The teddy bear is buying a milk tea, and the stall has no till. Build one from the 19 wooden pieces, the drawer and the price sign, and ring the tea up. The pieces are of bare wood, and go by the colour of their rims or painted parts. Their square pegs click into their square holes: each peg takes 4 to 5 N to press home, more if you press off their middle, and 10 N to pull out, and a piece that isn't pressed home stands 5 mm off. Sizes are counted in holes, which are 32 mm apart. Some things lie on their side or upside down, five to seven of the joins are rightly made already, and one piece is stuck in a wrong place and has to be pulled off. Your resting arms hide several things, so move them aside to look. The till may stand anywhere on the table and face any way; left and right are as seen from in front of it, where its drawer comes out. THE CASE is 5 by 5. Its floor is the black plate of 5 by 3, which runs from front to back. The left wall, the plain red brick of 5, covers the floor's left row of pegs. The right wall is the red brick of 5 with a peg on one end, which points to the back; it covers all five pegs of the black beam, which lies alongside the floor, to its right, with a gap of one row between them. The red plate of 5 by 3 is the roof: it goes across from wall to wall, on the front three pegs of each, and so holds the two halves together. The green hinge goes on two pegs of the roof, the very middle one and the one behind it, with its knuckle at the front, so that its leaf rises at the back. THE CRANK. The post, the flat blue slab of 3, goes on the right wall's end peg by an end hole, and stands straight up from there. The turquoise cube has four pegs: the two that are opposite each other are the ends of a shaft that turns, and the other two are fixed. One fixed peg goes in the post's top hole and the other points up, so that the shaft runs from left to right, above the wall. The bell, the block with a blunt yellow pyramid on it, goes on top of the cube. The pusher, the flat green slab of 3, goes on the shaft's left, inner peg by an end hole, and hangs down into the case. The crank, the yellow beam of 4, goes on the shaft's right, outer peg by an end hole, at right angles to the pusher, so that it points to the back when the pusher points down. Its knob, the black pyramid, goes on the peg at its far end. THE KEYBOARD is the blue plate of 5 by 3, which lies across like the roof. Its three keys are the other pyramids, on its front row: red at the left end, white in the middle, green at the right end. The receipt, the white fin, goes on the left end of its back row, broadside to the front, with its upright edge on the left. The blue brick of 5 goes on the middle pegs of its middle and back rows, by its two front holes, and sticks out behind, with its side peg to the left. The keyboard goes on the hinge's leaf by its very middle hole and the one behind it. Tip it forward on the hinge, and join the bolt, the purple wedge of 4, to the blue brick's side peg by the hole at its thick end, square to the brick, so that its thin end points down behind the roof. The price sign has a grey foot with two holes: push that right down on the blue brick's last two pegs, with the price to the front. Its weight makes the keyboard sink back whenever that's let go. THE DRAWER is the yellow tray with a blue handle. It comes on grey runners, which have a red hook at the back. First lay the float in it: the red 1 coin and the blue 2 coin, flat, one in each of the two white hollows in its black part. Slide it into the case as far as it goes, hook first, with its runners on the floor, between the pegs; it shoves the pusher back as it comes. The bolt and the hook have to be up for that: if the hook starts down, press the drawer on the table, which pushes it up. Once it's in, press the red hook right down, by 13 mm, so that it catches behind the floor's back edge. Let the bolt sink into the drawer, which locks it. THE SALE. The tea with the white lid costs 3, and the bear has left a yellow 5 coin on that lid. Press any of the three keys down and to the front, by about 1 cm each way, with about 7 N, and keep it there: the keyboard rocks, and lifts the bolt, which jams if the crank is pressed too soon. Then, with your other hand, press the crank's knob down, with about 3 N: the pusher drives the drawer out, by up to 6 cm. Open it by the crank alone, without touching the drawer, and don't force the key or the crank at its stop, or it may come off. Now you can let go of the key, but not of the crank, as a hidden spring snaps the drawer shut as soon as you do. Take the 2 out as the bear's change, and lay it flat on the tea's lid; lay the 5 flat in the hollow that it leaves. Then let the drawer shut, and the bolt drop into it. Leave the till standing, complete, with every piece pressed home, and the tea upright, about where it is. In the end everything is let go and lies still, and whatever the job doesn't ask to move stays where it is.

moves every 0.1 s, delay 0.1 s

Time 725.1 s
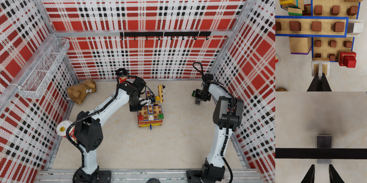C550 R617707408509595531595501468025 L503678370518595525509523403005

R502499502
hold
hold
hold
